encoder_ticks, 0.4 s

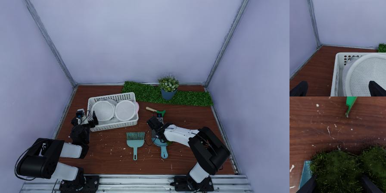R joints 40 92 46 -23 22 36, 285 -145 32, 49 -9 -87, -2 -100 9, 64. L joints -6 84 9 71 -18 1, 347 323 146, 97 22 -6, 22 -97 -3, 93. Camera -129 -53 884, 64 1 -77, 1 -100 -1
2502,3099,2571,1783,2293,2456,64,1981,3004,2148,2859,1838,2060,93

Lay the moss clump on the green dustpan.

2502,3098,2566,1787,2293,2456,78,1981,3004,2148,2859,1838,2060,93
